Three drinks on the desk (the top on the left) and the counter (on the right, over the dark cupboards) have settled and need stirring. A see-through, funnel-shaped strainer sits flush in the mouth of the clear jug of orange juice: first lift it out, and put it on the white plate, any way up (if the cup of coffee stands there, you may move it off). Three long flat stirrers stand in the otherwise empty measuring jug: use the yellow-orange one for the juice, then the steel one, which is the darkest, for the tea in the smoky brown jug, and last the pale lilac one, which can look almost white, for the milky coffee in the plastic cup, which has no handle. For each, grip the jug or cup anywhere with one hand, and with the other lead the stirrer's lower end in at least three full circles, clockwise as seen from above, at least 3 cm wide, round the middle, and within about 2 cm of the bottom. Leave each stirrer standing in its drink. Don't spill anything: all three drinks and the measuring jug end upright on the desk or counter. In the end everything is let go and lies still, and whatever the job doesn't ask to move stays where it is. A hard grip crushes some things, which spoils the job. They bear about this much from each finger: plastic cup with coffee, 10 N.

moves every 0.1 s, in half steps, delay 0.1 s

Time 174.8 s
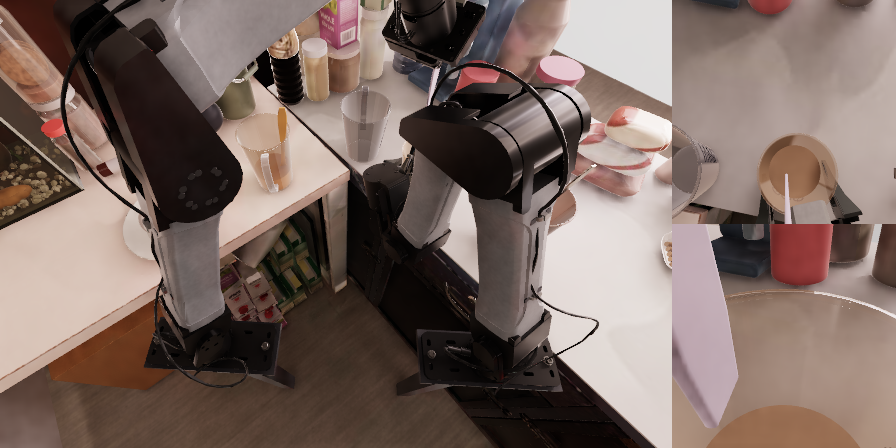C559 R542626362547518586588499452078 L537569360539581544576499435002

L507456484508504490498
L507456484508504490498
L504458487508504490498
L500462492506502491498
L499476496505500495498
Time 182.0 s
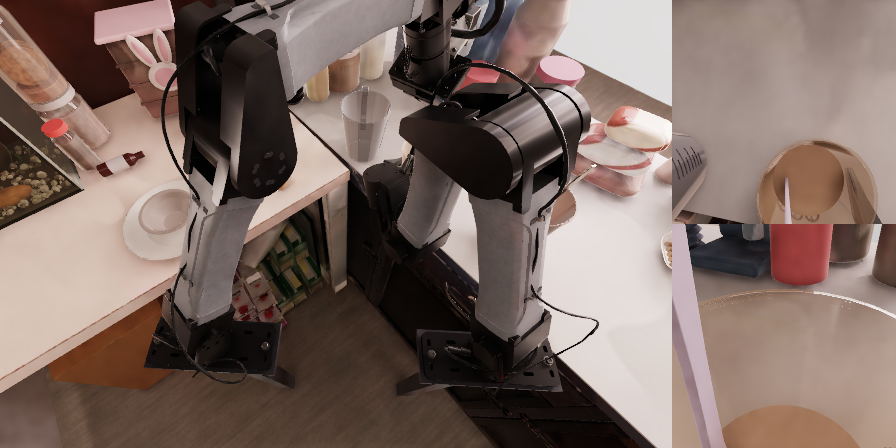C559 R542626362548518586588499452078 L541591368530589535578499437002

L555486469509514494498
L555494448504516499498
L548504433499518504498
L512512449494510509498
L481518467491502514498
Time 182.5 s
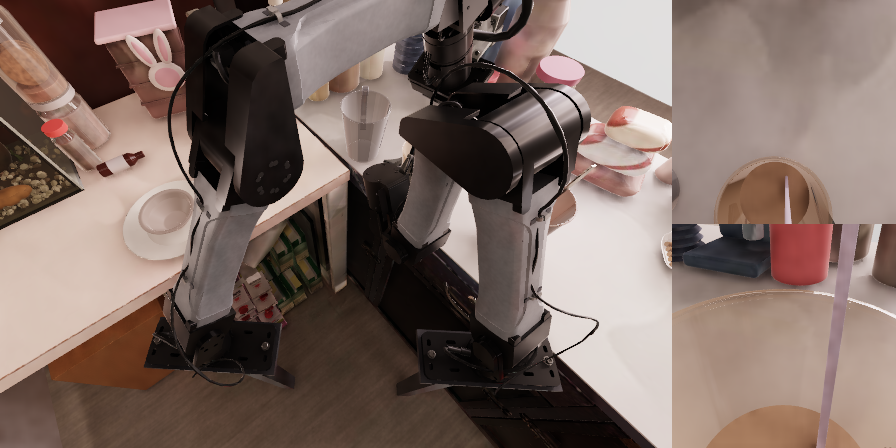C559 R542626362548518586588499452078 L549591361533588533573498431002

L459514498492494512498
L446510525493488507498
L456502547495490495498
L476496556495494483498
L496498542490502480498
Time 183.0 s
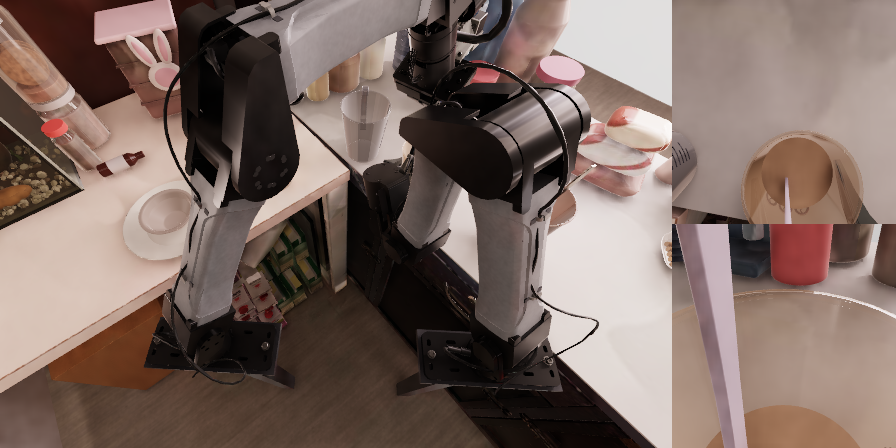C559 R542626362548518586588499452078 L541592366529590532577498436002

L505506525486508478498
L502508518487508486498
L495506517492504491498
L498500509497504495498
hold
